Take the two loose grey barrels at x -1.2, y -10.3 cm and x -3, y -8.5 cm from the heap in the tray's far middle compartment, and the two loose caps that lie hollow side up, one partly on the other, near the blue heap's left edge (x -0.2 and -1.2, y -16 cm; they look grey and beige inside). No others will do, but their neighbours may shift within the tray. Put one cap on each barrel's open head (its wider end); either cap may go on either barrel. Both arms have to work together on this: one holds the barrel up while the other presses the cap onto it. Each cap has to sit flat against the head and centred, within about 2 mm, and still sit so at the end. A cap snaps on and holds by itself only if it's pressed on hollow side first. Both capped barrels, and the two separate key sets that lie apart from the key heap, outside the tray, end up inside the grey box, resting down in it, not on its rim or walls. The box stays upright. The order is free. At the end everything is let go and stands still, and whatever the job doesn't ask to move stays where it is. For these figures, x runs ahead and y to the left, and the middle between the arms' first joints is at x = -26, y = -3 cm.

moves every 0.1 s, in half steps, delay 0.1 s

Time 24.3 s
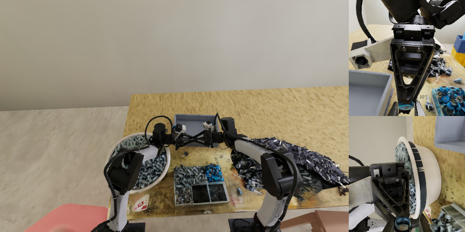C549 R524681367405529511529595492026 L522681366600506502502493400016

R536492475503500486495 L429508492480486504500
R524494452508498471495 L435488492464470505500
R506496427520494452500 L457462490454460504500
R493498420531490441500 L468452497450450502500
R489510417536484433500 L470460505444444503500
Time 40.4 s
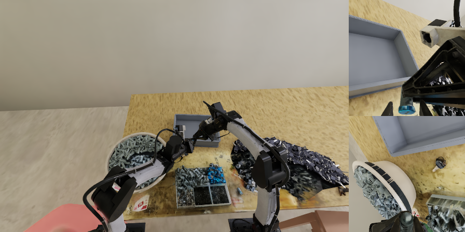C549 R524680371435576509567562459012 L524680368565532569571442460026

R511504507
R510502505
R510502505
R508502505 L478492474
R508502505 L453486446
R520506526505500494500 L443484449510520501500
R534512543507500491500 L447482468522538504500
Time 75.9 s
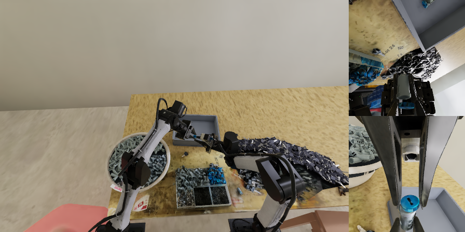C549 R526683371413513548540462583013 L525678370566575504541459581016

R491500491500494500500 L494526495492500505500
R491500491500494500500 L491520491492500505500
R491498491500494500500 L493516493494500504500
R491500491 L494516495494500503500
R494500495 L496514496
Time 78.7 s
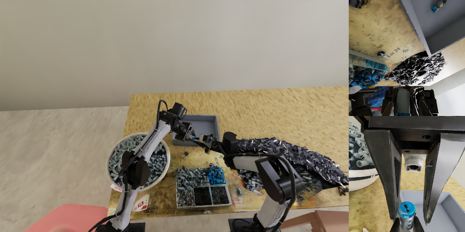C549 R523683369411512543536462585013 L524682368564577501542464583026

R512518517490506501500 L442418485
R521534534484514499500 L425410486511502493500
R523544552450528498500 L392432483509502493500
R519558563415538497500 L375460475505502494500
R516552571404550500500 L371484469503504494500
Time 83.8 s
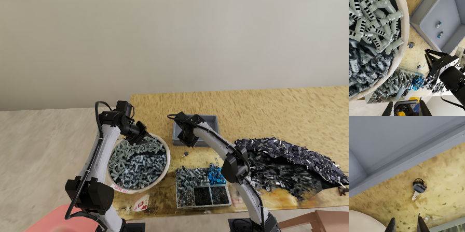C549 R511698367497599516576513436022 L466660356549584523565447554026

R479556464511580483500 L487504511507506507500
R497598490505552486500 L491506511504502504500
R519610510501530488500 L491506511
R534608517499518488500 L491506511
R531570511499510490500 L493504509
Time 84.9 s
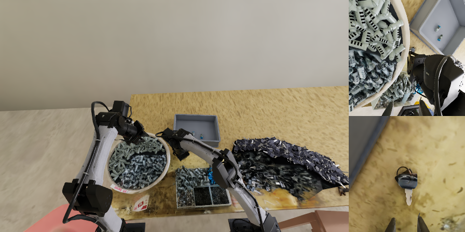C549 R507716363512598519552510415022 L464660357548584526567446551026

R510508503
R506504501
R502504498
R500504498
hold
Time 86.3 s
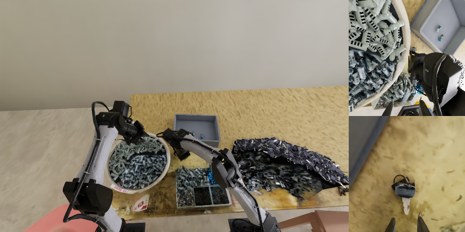C549 R509719363514597518551508415022 L464661357548584525567446551026

R503514508
R503508508
R503510510
R503512508
R503514508
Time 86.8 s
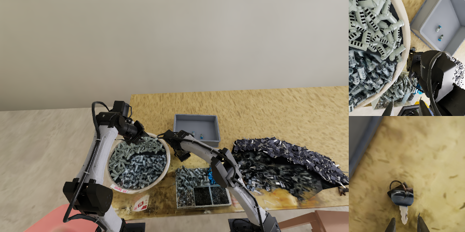C549 R510722364514597518551508414022 L464660357548584525567446551026

R503510506
R501504506
R501500506
R501500506
R501500506
R501500506
R501500506
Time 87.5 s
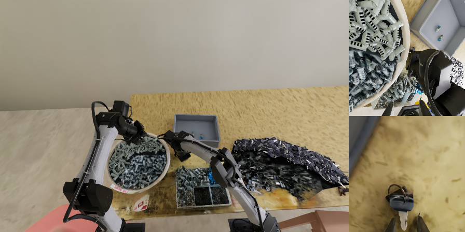C549 R510723364514597518551508414022 L464660357548584525567446551026

R501500506
R500500504
R500500504
R500500504
R500500504
R500500504
R500500504
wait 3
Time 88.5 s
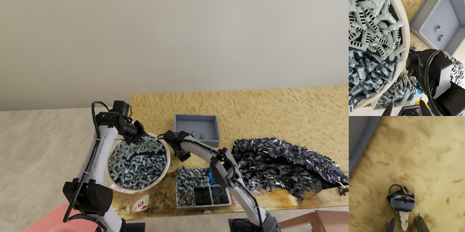C549 R510723364513597518551509415022 L464660357548584525567446551026

hold
R500500496
R498500496
R498500496
R498500496500500500495
R498500496500500500495
R498500496500500500492
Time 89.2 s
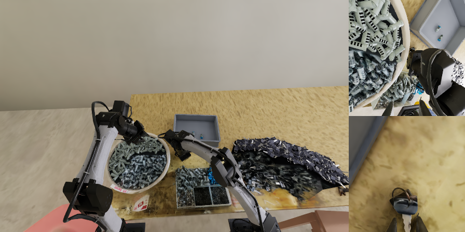C549 R510723365513597518551509414016 L464660357548584525567446551026

R498500496500500500493
R498500496500500500494
R500500498500500500495
R500500498500500500495
R500500498500500500495
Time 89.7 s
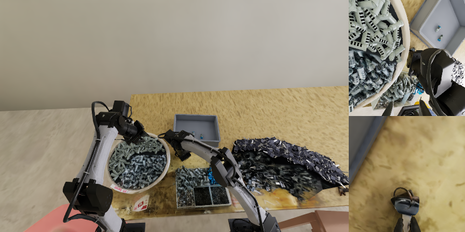C549 R510723365513597518551509414007 L464660357548584525567446551026

R500500498500500500495
R502500500500502500506
hold
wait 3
R497470492
R493440487
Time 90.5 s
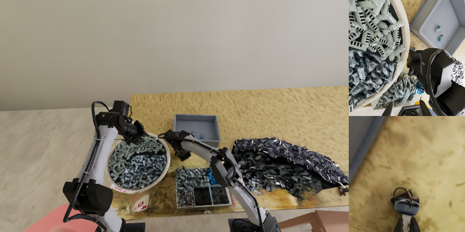C549 R510723365514597518551509414007 L464660357548584525567446551026

R489394491504500504500
R472352504513498513500
R487354533519492514500
R507368558525488516500
R548412596527478510500
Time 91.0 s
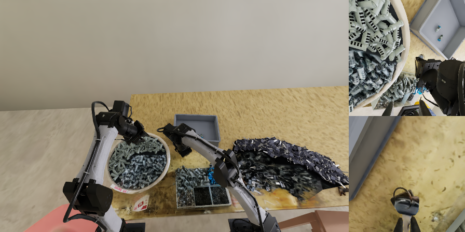C549 R510705365513597519551510415007 L464660357548584525567446551026

R587436629531470505500
R613442649534466501500
R623444644534460493500
R612448637531454491500
R604450632531452491500
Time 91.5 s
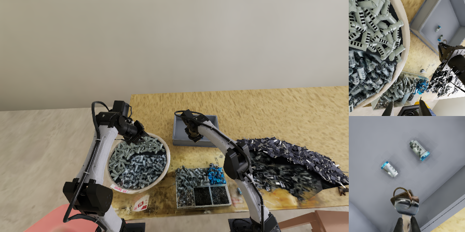C549 R531705394506593537561526425007 L464660357548584525567446551026

R578474610526456494500
R556508588520462494500
R519558555509470493500
R493600533499476494500
R483604510494482497500
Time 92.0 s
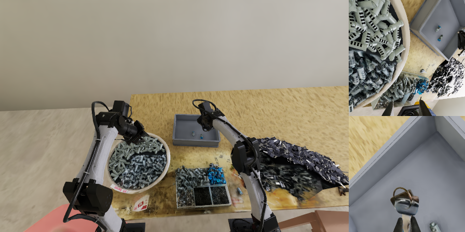C549 R544708414501585552572535440007 L464660357548584525567446551026

R486584501494486499500
R488532501498490500500
R489498507504492502500
R489492507504492502500
R490492505502492502500
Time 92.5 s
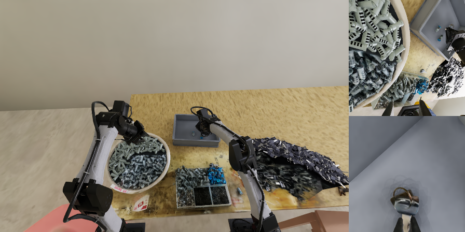C549 R544720414501587549574533441007 L464660357548584525567446551026

R490492503500492500500
R490492503500494502500
R490492503502494502500
R490492503
R492492503
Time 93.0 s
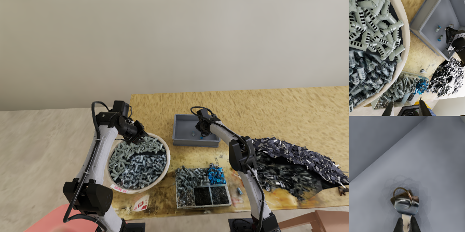C549 R544720414500587549575532443007 L464660357548584525567446551026

R494492503
R494492503
R494492503
R496492502
R496492504
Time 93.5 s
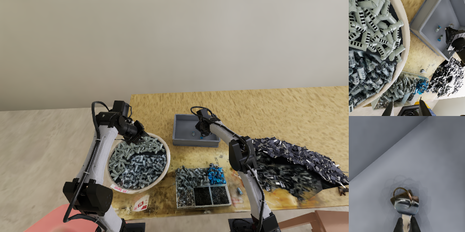C549 R543720414499587549576532443007 L464660357548584525567446551026

R498492504
R498492504
R500494504
R500494504
R500494504
R502494502
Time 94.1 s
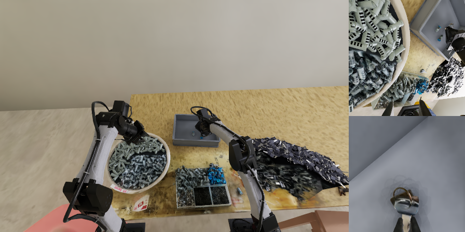C549 R542720414498587549576533444007 L464660357548584525567446551026

R502496502
hold
hold
R502498500500502498520
R502498500500502498520
R502500500500502498511
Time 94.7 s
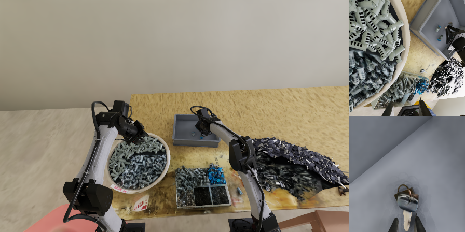C549 R542719414498586550576534444026 L464660357548584525567446551026

R504504498
R504506496
R502506498
R505454490
R506402481
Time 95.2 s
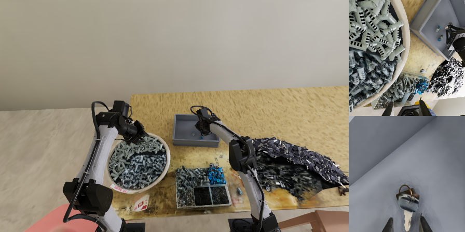C549 R543718413500588548576531443026 L464660357548584525567446551026

R509374463497506506495
R510352453499514512495
R513374419488532519500
R517410390474546524500
R519452366464560523500
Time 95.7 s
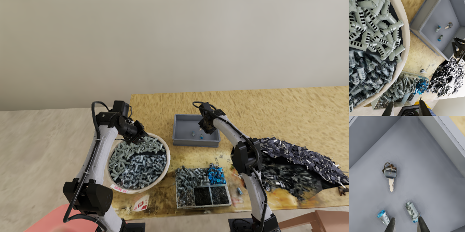C549 R549700395505595531565521427022 L464660357548584525567446551026

R521482352456566522500
R521494346453572516500
R521492346455576512500
R519492350456578504500
R518496354458580500500
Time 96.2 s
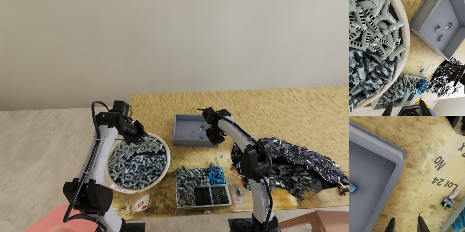C549 R555700367510599497531494405022 L464660357548584525567446551026

R511542393472560500500
R504582429486540503500
R502596454494522504500
R504588457492512503500
R501546468494506504500
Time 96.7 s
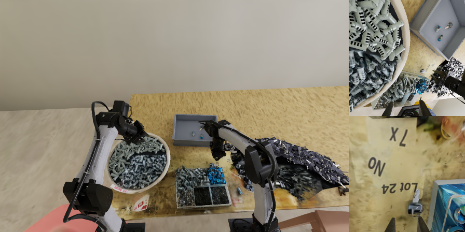C549 R558715353510598484506483402022 L464660357548584525567446551026

R498516476496504504500
R497500484
R497498486
R495498486
R495498486
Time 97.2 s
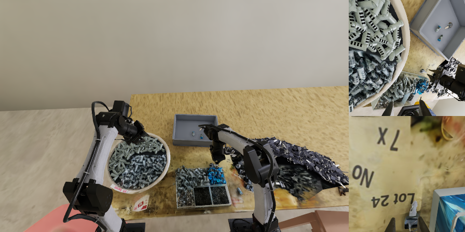C549 R558718352510598483505482402022 L464660357548584525567446551026

R495496490
R497494494
R498494498
hold
hold
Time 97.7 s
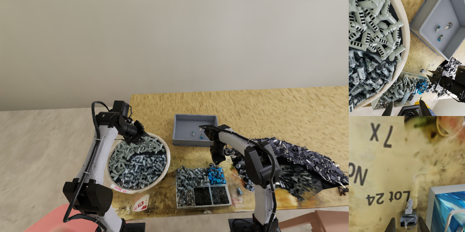C549 R557717351507598482505482402022 L464660357548584525567446551026

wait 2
R502510498
R502518498
R503520494
R503520494
R504516496
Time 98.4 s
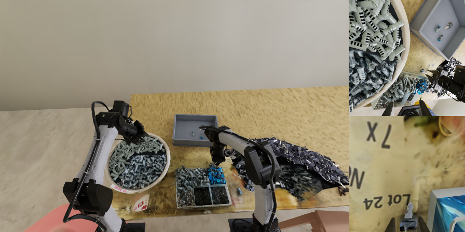C549 R557720350507598483505482402022 L464660357548584525567446551026

R504516496
R504518496
R503520494
R503516494
R504512496
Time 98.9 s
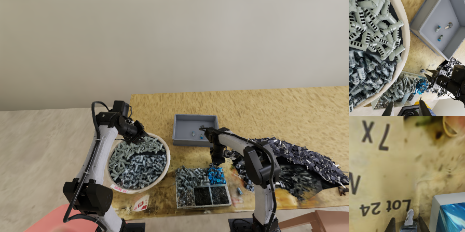C549 R558722350507598483505483402022 L464660357548584525567446551026

R504510496
R502510496
R502510496
R502508498
R502508498
R502508498
R502508498
R502508498
R502508498
R502508498
R502506498
R502504498
hold
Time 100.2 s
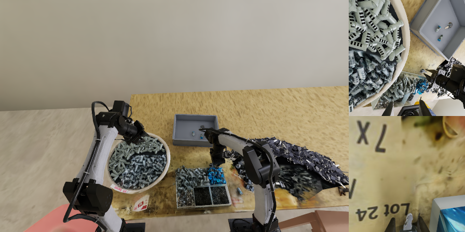C549 R558722349507598482504482402022 L464660357548584525567446551026

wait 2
R500500500500500500495
R500500500500500500495
R500500502500500500492
R500500502500500500493
R500500502500500500494
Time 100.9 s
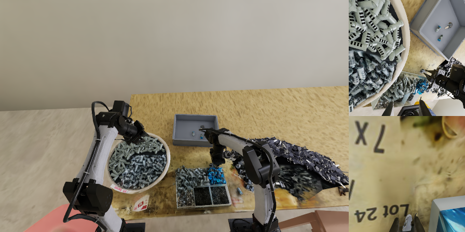C549 R558723349508598482504481402011 L464660357548584525567446551026

R500498502500500500495
R500498502502500500495
R500498504502500500495
R500498502500500500495
R500498502500500500495
R500498502502500500506
R498498504
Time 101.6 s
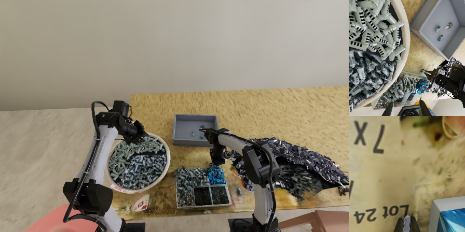C549 R558723349508598482504481402007 L464660357548584525567446551026

hold
hold
R499468506
R495438510
R493396517
R492368521506500503500
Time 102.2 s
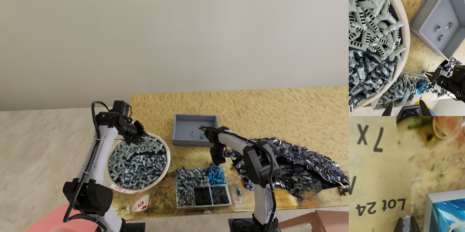C549 R558716349509597479504478402007 L464660357548584525567446551026

R491370539514484503500
R493380559522470504500
R500420590532438501500
R506460612536412495500
R512492621533396483500
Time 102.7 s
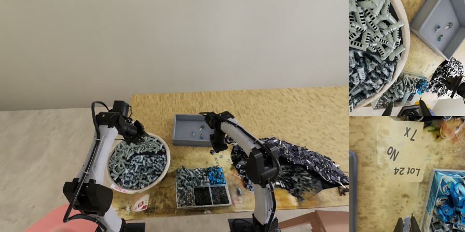C549 R555696363509600497525494403007 L464660357548584525567446551026

R517504627530390471500
R521502627527390462500
R523494630528392455500
R527492632525396446500
R531492630523400438500
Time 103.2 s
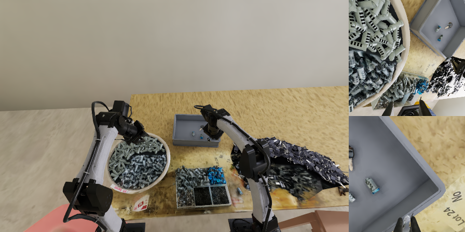C549 R554698389516594529580505440007 L464660357548584525567446551026

R530506620518412434500
R529520608514422435500
R525554580506448451500
R523580556499470468500
R521578532496486480500
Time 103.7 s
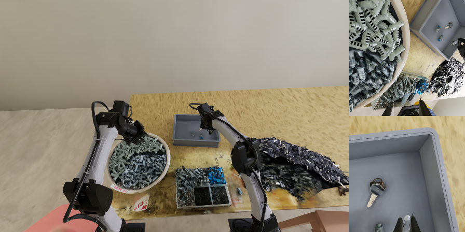C549 R554707410525583549596484478007 L464660357548584525567446551026

R519564516497494488500
R520536504497496490500
R520518500495498492500
R520512498496500494500
R518510500497500494500
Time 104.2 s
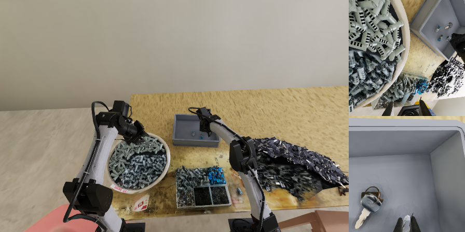C549 R555714412526583550596481481007 L464660357548584525567446551026

R518508500
R518508500
R516508501
R512508499
R504506498
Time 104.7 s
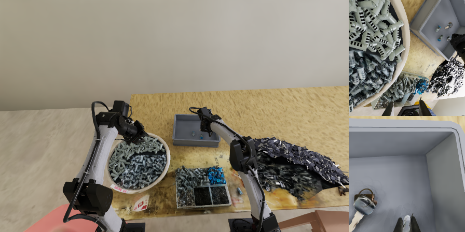C549 R557715412528582549596479481007 L464660357548584525567446551026

R500504498
hold
hold
R498502498500500500520
R498500498500500500520
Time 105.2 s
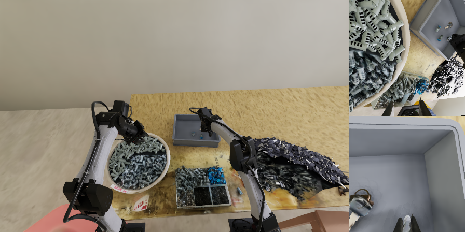C549 R557715412528583549596478481015 L464660357548584525567446551026

R498500498500500500511
hold
hold
hold
R501458492
R503416484
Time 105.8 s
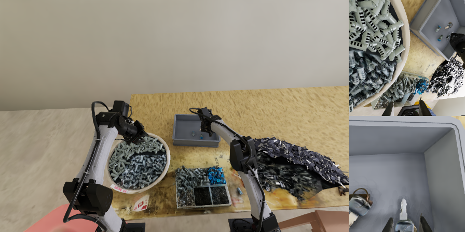C549 R558716411529583547596477482026 L464660357548584525567446551026

R510378479
R511334491515502507500
R506344503521502508500
R518336500525500510500
R539344485519500508500
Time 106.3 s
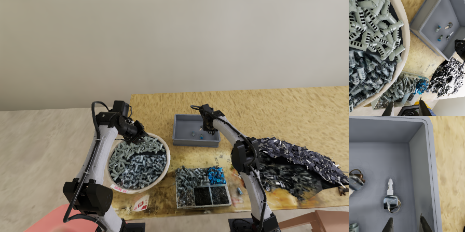C549 R560703406530585544595475483026 L464660357548584525567446551026

R559346467513500507500
R567348460510500505500
R542388472508498505500
R515426485509496507500
R496456494507494507500
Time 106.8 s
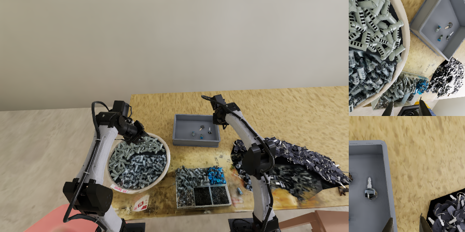C549 R571684401532583546595475480026 L464660357548584525567446551026

R492462495505496508500
R492462495507496507500
R492460495507496507500
R494460499508498505500
R496464498508498505500
